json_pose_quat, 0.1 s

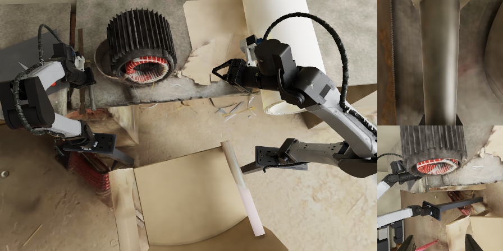R 179 -95 332, 33 74 -58, 7 -63 -77, 51. L 265 438 16, 25 -11 -96, 30 -94 18, 20. Camera -159 -24 947, 27 2 -96, 8 -100 0
{"right": {"position": [0.179, -0.095, 0.332], "rotation": [0.426, -0.888, 0.040, -0.168], "gripper": 0.051}, "left": {"position": [0.265, 0.438, 0.016], "rotation": [0.074, 0.977, 0.164, 0.118], "gripper": 0.020}}

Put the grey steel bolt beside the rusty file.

{"right": {"position": [0.187, -0.107, 0.310], "rotation": [0.353, -0.919, 0.022, -0.176], "gripper": 0.043}, "left": {"position": [0.276, 0.437, 0.020], "rotation": [0.085, 0.974, 0.163, 0.136], "gripper": 0.038}}
